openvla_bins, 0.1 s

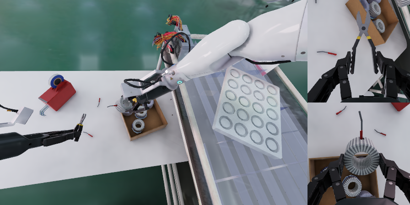R -120 5 570, -70 32 64, -28 -95 16, 62. L -311 121 532, 60 -2 80, 80 1 -60, 46. Camera 717, 15 -47 -87

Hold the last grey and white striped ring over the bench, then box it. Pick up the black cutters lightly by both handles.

118 131 130 121 127 135 117 128 128 128 128 128 128 113
